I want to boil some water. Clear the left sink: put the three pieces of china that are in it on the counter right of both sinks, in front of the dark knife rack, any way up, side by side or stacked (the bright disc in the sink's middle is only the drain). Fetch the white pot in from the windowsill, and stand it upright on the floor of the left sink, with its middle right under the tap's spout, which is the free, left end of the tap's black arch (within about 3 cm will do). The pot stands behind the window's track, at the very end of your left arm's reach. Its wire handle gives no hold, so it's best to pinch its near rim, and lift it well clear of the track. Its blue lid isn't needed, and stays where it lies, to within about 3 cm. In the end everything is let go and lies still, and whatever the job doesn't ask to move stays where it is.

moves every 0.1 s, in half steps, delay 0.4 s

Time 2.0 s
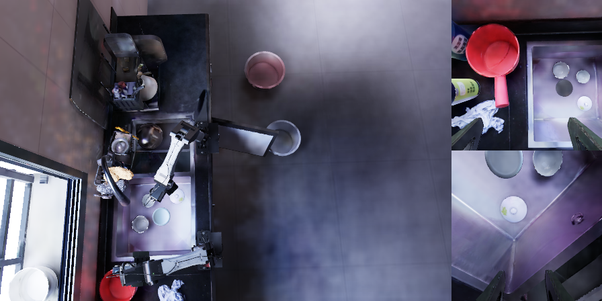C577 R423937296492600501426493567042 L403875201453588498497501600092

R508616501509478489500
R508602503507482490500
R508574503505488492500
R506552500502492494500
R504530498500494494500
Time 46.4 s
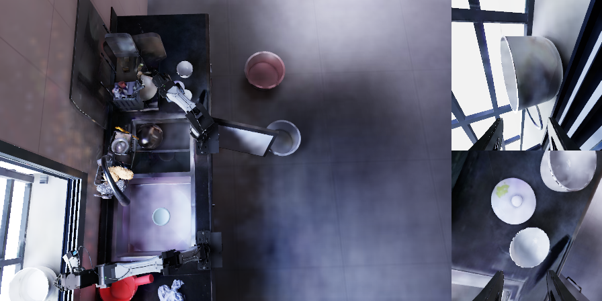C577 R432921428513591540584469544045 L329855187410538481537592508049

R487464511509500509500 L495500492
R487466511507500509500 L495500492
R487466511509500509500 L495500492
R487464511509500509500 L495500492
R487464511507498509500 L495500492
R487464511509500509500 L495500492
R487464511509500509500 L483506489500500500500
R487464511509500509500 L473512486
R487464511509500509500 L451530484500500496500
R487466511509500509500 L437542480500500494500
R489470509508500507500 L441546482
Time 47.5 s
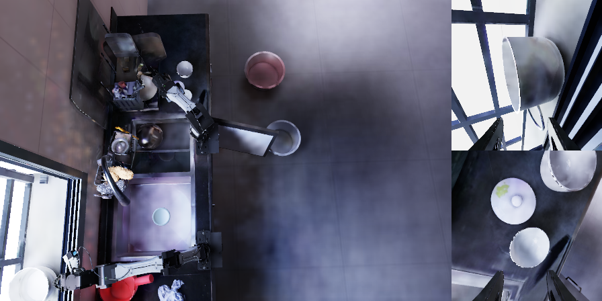C577 R432921428513591540584469544045 L328855187409537482537593507049

R494482504504500504500 L453546485
R494488502 L471530490
R496490502 L478514492
R496490502 L486512495
R494490502 L490510495
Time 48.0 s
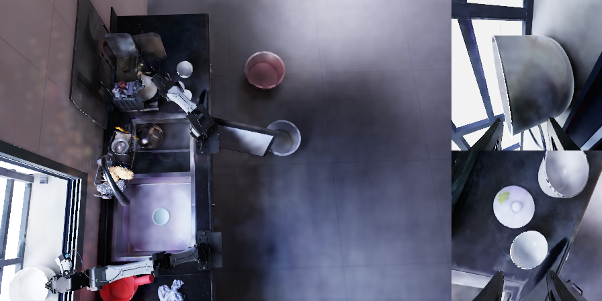C577 R431918429510590542585470543045 L318862184410540482539592508049

R494488502 L492510495
R496490502 L492510495
R494490504 L494510496
R494488504 L494510496
R494490502 L494510496
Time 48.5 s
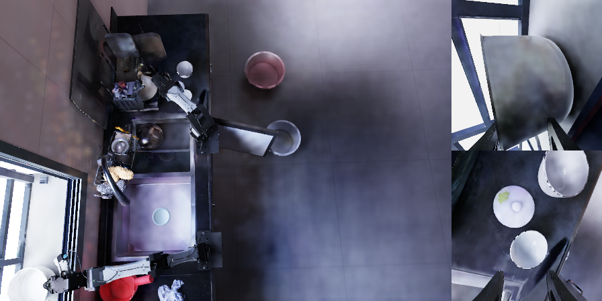C577 R431918429510590542585470543045 L315864183410539482539592507049

R494490504 L494510496
R496490502 L494510496
R494490502 L494510496
R494490502 L494510496
R494490502 L494510496
R496490502 L494510496
R494490502 L496510496
R496492502 L496510498
R496492502 L496510498
R496492502 L496510498
R496492502 L496510498
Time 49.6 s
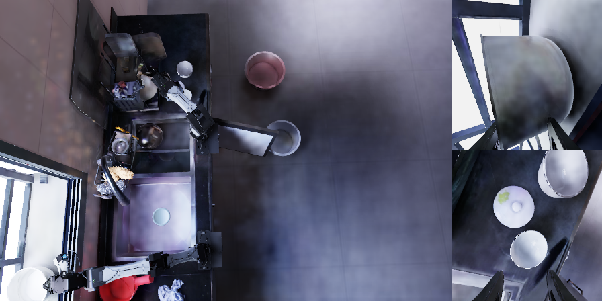C577 R431917429510590542585470543045 L314864183410539482538592507049

R496492502 L498510498
R496492502 L498510498
R496492502 L496510498500500496487
R496494502 L496508498500500496487
R498496500 L494508496500500498482
L494512496500500496488
L494512496500500496482
L494512498502498496487
L494512498502498496482
L496508498502498498487
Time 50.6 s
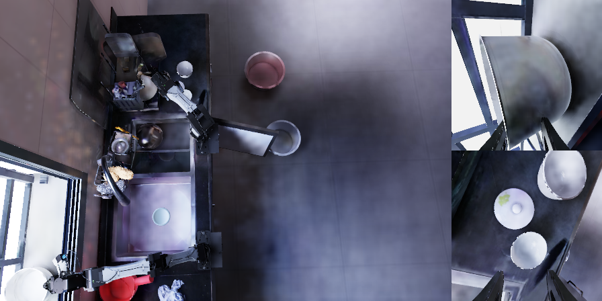C577 R431916429510590543585470543045 L314863183409538482538592507033

L498506498500498498479
L500498498500498500483
L500496498500498500483
L500498498500498500484
hold
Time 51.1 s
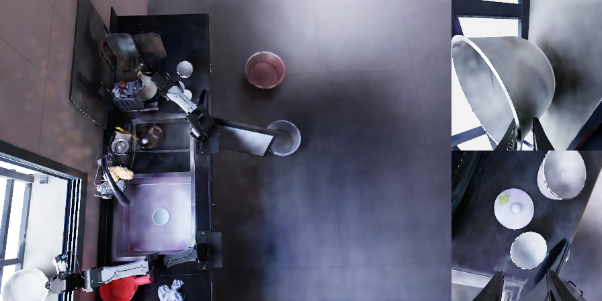C577 R431916429510590543585470543045 L313864183410540482540592507017

hold
hold
L502484500500498506490
L502472500499498512490
L508434501496498524490
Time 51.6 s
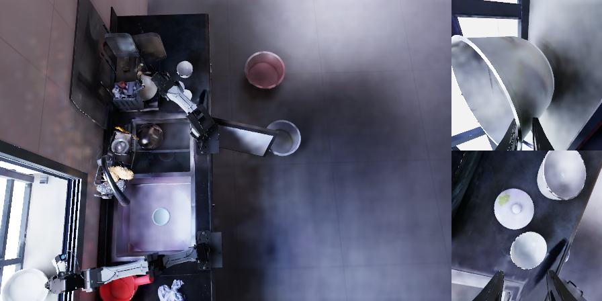C577 R431916429510590543585471543045 L313864182410540482540591507016

L522392504493500536490
L532342506490500551490
L541294509487500565490
L587282518490500559490
L632270527492502554490
L680278539495504536490
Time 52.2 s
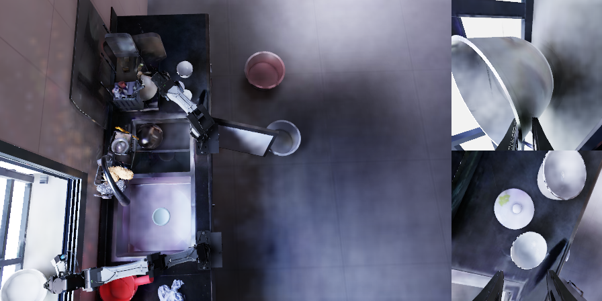C577 R431916429509590543585471543045 L311864182408536482535593506016

L715296547499506518490
L719326550499508510490
L707364547500508504490
L691410550501510492490
L679440553501512486490
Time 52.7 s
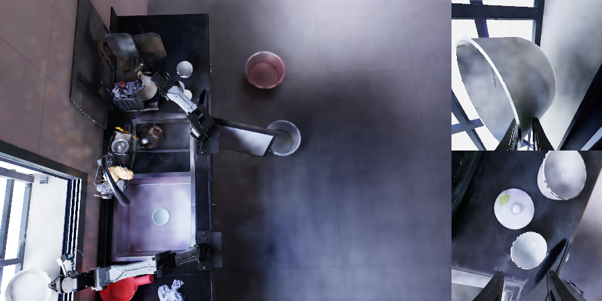C577 R431916429509590543585471543045 L324855184407531482531595505017

L666462562499516482490
L660468567497518482490
L649482577495524480490
L636492584494528477490
L615516596494534473486
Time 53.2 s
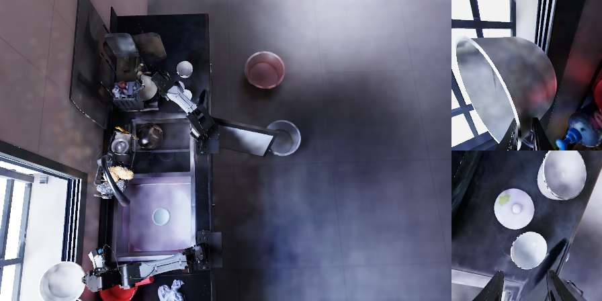C577 R431916429509590543585471543046 L361848192416553488552585508016

L599536599496534472486
L582552592494532475486
L580572586494530473490
L570586581494528477490
L563592579495526484490
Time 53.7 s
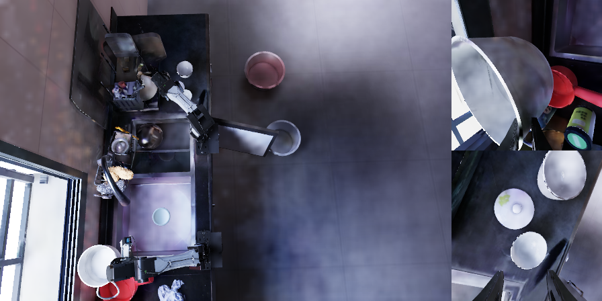C577 R431916429509590543585471543046 L388860207440580499580560500014

L551596576497524492490
L541596573500520498490
L531600570502518504490
L523604568502518506490
L517606567501518508490
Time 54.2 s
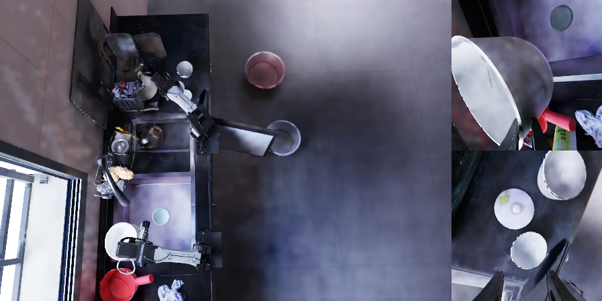C577 R431916429509590543585471543046 L401883225464593508590537478014

L515608565501518508490
L510610563501516508490
L504612562502514506490
L496622560500512504490
L494628558500512502490
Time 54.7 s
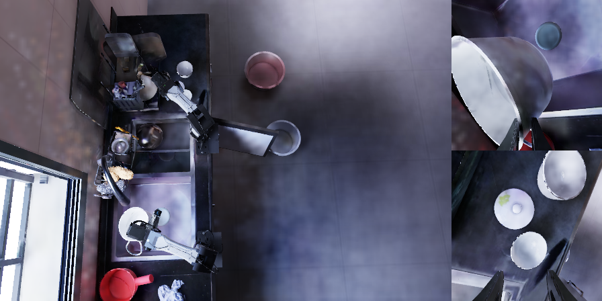C577 R431916429509590543585471543046 L404912241469594514586534462014

L494624550500510502490
L495616546500508502490
L497594536
L502578528
L503546518
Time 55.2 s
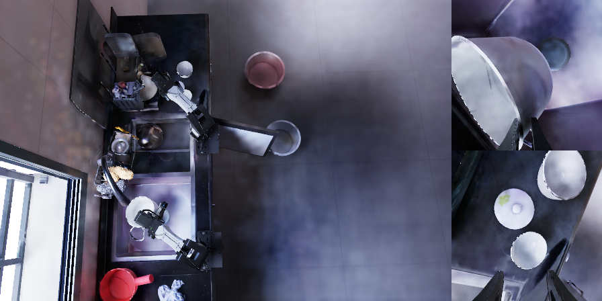C577 R431916429509590543585471543046 L402937254469593518581536453014

L501526512
L499504510502498506490
L497492508502498506490
L497486508502498506490
L497484508502498506490
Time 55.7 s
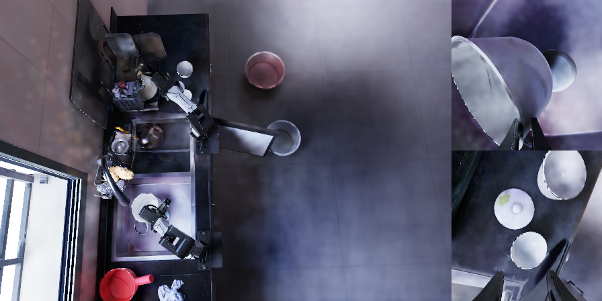C577 R431916429509590543585471543046 L402961260471594519579534449014

L497484508502498506490
L497484510502498506490
L497484510504500506490
L497484510504500506490
L497486508502500506490
L497484508504500506490
L497484508504500506490
L497486508502500506490
L497484508502500506490
L497492508505500512490
L497498510509500517490
L501514508514500525490
L506530504516500529490
L512542501514500525490
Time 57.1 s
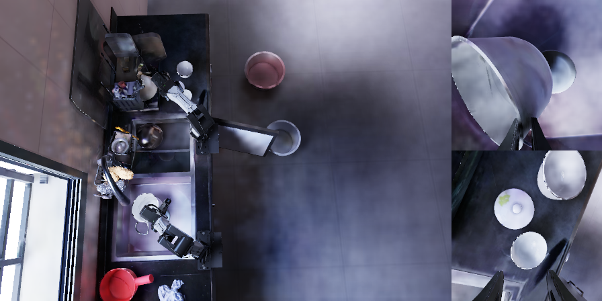C577 R431916429509590543585471543046 L402963261471594519579535450014

L516548497511498519490
L516544499505498512490
L510534503503498508490
L504520504502498506490
L500512506504498504490
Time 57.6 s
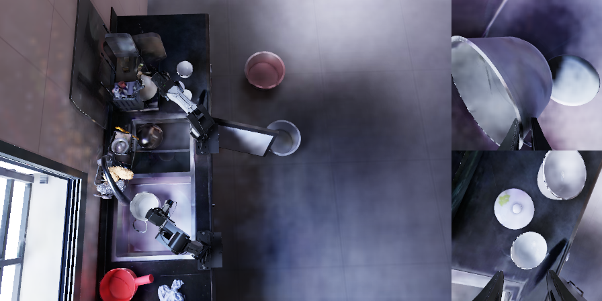C577 R431916429509590543585471543046 L400970262455584529571554455014

L506508502
L510508499
L512508497
L512508497
L512506497
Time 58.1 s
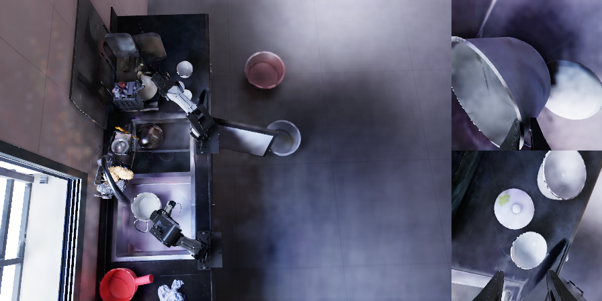C577 R431916429509590543585471543046 L401976262450581532568559456013

L512508497
L512508497
L514506499
L514508499
L512506497
L512508497
L512508497
L512506497
L512506497498498498538
L512508497498498498538
L512506497498498498526
L510502499
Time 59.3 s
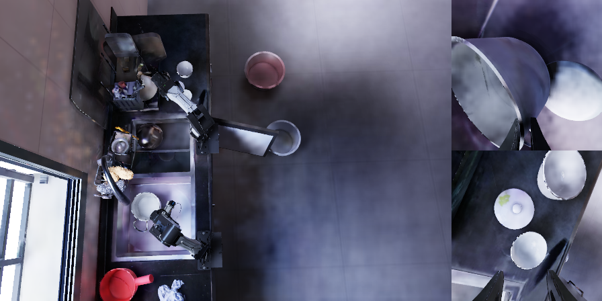C577 R431916429509590543585471543046 L400976262450581532568559456013

L510500499
L510500499
L510500499
L519468493
L527438488
